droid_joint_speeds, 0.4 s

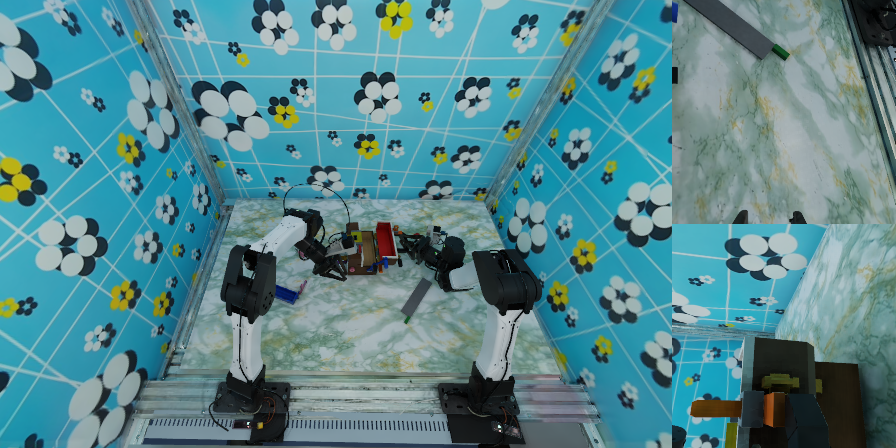R joints 5 121 48 62 -42 74, 472 -159 95, 69 72 -12, 3 -19 -98, 26. L joints -20 117 95 -75 52 72, 304 57 138, -35 -71 -61, -92 13 37, 21. Camera -118 69 883, 64 1 -77, 1 -100 -1

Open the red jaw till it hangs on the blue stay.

[-0.12, -0.12, -0.15, -0.04, -0.10, -0.07, 0.70, 0.00, 0.00, 0.00, 0.00, 0.00, 0.00, 0.76]
